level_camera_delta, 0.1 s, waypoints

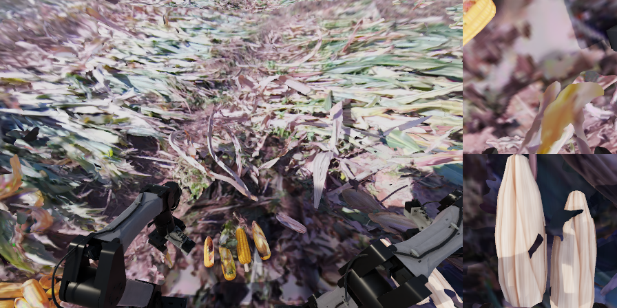R 525 615 223, 23 97 2, 97 -23 -4, 68. L -219 756 305, 2 98 -19, -53 -15 -83, 63. Camera 1023, -1 71 71, 100 1 0

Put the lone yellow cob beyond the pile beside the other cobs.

R501499500500500499499 L500498496501500497501
